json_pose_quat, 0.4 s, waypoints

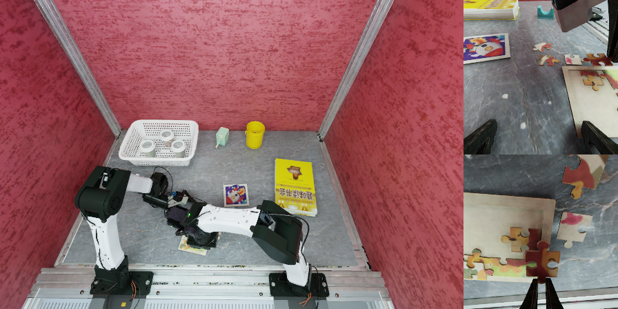R 122 26 38, -1 -2 -100, -10 -99 2, 7. L 259 104 15, -19 -90 -40, -98 21 1, 93. Camera -118 -66 866, 63 0 -78, 1 -100 1
{"right": {"position": [0.122, 0.026, 0.038], "rotation": [0.009, 0.999, -0.051, -0.004], "gripper": 0.007}, "left": {"position": [0.259, 0.104, 0.015], "rotation": [0.427, 0.528, -0.648, 0.343], "gripper": 0.093}}

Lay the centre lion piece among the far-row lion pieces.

{"right": {"position": [0.137, -0.028, 0.029], "rotation": [0.006, 0.990, 0.144, -0.004], "gripper": 0.000}, "left": {"position": [0.258, 0.108, 0.004], "rotation": [0.407, 0.529, -0.665, 0.335]}}
